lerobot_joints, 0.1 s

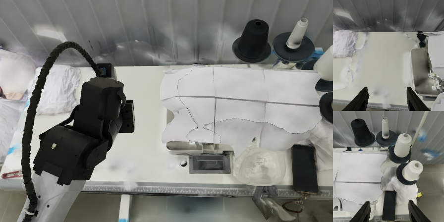R joints -35 75 97 -68 -25 -24, 299 -356 367, 75 -2 -66, -2 -100 1, 55. L joints -20 68 85 -61 -20 -15, 308 176 338, 74 8 -66, 6 -100 -5, 54. Camera -7 -1 866, 50 9 -86, 4 -100 -8
{"right_j1.pos": -35.1, "right_j2.pos": 75.5, "right_j3.pos": 96.9, "right_j4.pos": -67.5, "right_j5.pos": -24.7, "right_j6.pos": -24.1, "right_grip.pos": 59, "left_j1.pos": -20.5, "left_j2.pos": 68.4, "left_j3.pos": 84.5, "left_j4.pos": -60.7, "left_j5.pos": -19.6, "left_j6.pos": -14.5, "left_grip.pos": 58}

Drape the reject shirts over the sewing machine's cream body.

{"right_j1.pos": -36.0, "right_j2.pos": 75.2, "right_j3.pos": 97.6, "right_j4.pos": -70.1, "right_j5.pos": -26.6, "right_j6.pos": -25.4, "right_grip.pos": 60, "left_j1.pos": -20.2, "left_j2.pos": 65.8, "left_j3.pos": 83.2, "left_j4.pos": -60.2, "left_j5.pos": -15.1, "left_j6.pos": -13.2, "left_grip.pos": 60}
